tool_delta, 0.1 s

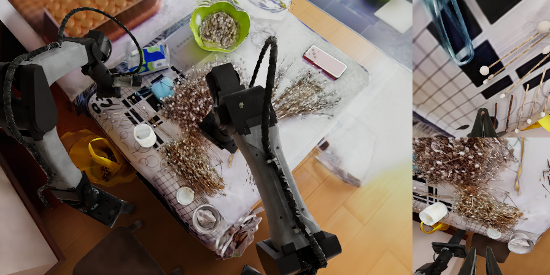R 21 578 210, -21 97 13, 79 24 -56, 14. L -319 754 437, 9 100 -1, 10 -2 -100, 1. Camera 786, 0 94 34, 100 0 0

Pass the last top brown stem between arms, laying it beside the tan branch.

R500500500500500500499 L479498509500489502499
